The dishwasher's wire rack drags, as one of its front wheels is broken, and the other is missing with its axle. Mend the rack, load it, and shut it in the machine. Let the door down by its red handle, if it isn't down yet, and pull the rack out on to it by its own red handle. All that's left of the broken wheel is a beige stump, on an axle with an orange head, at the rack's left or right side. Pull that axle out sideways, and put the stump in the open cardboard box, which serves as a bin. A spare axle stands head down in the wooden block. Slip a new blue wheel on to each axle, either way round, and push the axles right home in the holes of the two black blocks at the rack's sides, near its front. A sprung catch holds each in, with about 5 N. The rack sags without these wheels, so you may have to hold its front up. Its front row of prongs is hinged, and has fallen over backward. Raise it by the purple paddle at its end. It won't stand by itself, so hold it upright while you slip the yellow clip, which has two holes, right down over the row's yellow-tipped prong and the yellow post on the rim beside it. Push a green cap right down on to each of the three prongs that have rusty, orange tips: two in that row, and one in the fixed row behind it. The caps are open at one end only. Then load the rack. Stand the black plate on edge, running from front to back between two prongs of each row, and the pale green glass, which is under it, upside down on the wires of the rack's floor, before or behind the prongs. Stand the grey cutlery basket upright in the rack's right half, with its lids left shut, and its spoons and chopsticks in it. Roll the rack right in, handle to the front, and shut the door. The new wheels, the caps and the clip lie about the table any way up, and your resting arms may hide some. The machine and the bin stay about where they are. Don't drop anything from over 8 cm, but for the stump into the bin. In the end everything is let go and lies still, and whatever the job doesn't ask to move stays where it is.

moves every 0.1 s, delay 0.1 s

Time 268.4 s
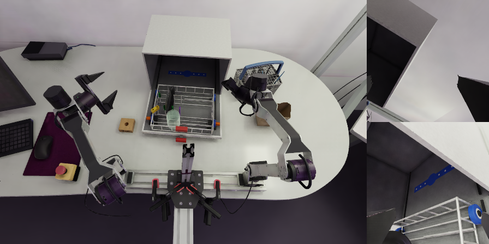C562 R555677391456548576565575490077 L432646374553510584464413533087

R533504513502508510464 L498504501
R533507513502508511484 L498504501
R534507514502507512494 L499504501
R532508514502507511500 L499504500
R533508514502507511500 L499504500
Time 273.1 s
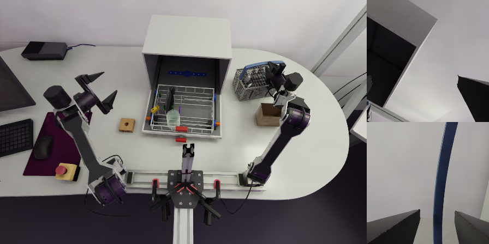C562 R609677430479501598498600499035 L432646374553510584464413533087

R497501508 L499504501
R497501508 L499504500
R497501508 L499504500
R497502508 L498504501
R497501506 L498504501
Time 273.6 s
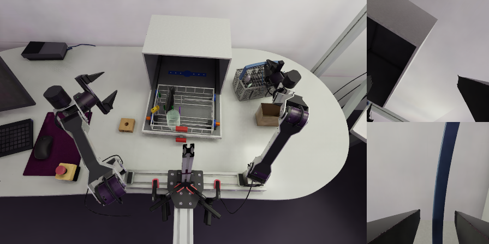C562 R608677434479501598498600499035 L432646374553510584464413533087

R498501503499500500465 L498504501
R499501501499500500465 L499504500
R499500501499500500480 L499504500
R499500500500500500491 L499504500
R499500500500500500491 L498504501
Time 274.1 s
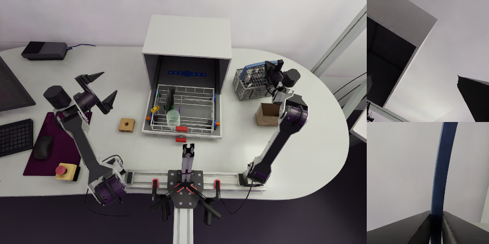C562 R608678435479502598498600498010 L432646374553510584464413533087

R499500500500500500491 L498504501
L499504501
L499504500
L499504500
L498504501
L498504501
L499504501
L499504500
L499504500
L498504501
L498504501
L498504501
L499504500
L499504500
R500489499 L499504500
R500477498 L498504501
R500470496 L498505501
R500460495 L498504501
R496450488505497498491 L499504500
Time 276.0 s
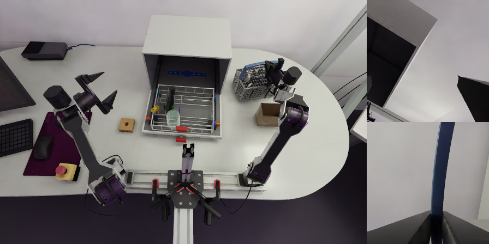C562 R607676434479507597495600491010 L432646374553510584464413533087

R492444481506494497491 L499504500
R488444473505493498491 L499504500
R487445469505492498491 L498505501
R487446466505492498491 L498505501
R487447466505492498491 L499504501
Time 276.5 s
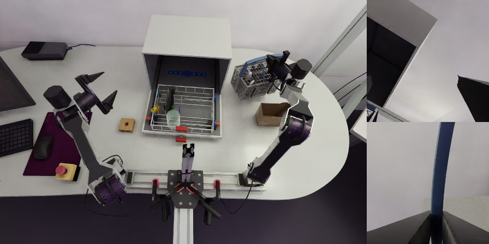C562 R600658424467506594495600492010 L432646374553510584464413533087

R486448465505492498491 L499504500
R485449465505492498491 L499504500
R484451466505492498491 L498504501
R482452466505492497491 L498504501
R480460467505492497491 L498504501
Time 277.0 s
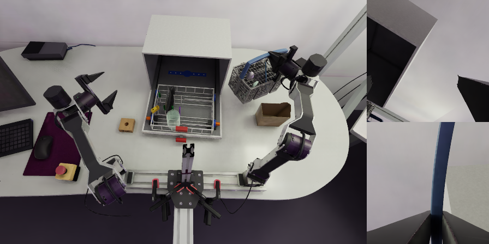C562 R591639408451505587496600492010 L432646374553510584464413533087

R478467468505492498491 L499504500
R485477477504495498491 L499504500
R482485477503495499491 L499504500
R476489474502493499491 L499504501
R478490477502494499491 L498504501
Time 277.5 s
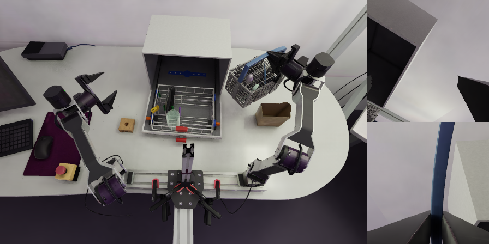C562 R583632398444504582497600493010 L432646374553510584464413533087

R476492478503494498491 L499503500
R474497476504494498491 L499503500
R474499477503494499491 L499503501
R473499477503493499491 L498503501
R471499476503493499491 L499503500
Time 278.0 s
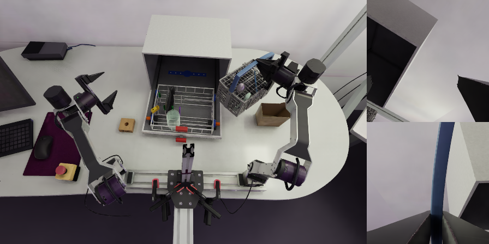C562 R571634388435504576498600493010 L432646374553510584463413533087

R473499477503494499491 L499503500
R472499477503493499491 L499503500
R471500477503493499491 L499503501
R474500480503493500491 L499503501
R473500483503492500491 L499503500
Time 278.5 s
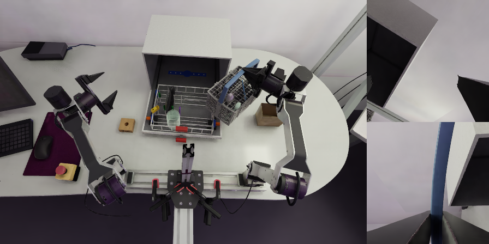C562 R556637378426504567499600493010 L432647373553510584463413534087

R469499485503489500491 L499502500
R476497488503491500491 L499502500
R475497492503490500491 L499503501
R468497494503487500491 L499502501
R462497498503482500491 L499503500
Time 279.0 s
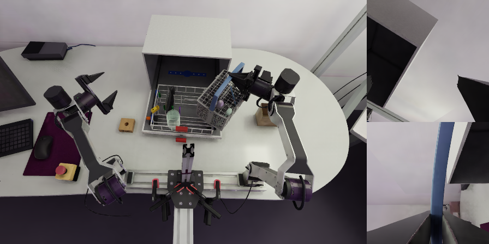C562 R542638373415503553500600494010 L432647373553510584463413534087

R462496503503481501491 L499503500
R466496509503482501491 L499503501
R471496510503484500491 L499503501
R477496510502487500491 L499502500
R488493507504493501491 L499502500
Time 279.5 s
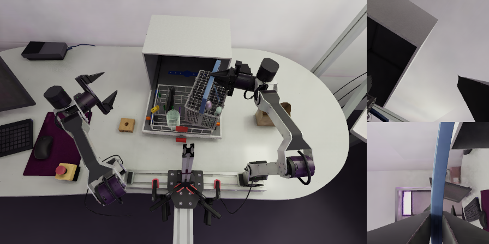C562 R527639375404502527501600494010 L432647373553510584463413534087

R490493505504494501491 L499502501
R490494503503494501491 L499502501
R489494504502493500491 L499502500
R491494504502494500491 L499502500
R493494503503495501491 L499502500
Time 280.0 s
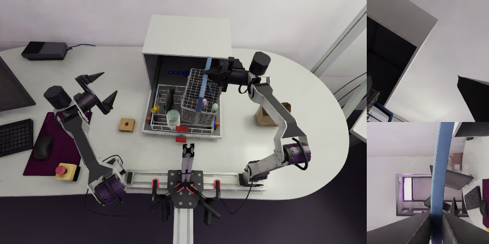C562 R522639377402502518501600495009 L432647373553510584463413534087

R494494502503496501491 L499502501
R494494503503496501491 L499502501
R494494503502496500491 L499502501
R496494502502497500491 L499502500
R499494500 L499502500
